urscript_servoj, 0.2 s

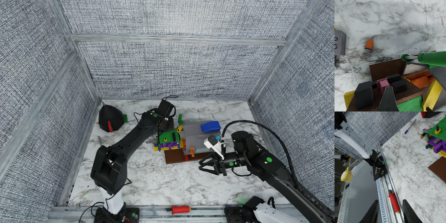R joints 30 56 52 -40 -52 2, 149 -64 253, -1 90 -44, 77 -28 -57, 35. L joints -30 103 89 -45 0 -31, 391 70 170, 44 -26 -86, -7 -96 26, 0. Camera -92 98 900, 63 -3 -78, -1 -100 3
servoj([0.5259, 0.9736, 0.8989, -0.6967, -0.9011, 0.0401]) # right
rq_move(159) # right
servoj([-0.5273, 1.7982, 1.5573, -0.7912, -0.0027, -0.5359]) # left
rq_move(255) # left

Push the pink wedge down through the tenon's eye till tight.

rq_move(158) # right
servoj([-0.5306, 1.8171, 1.5315, -0.8394, -0.0040, -0.5388]) # left
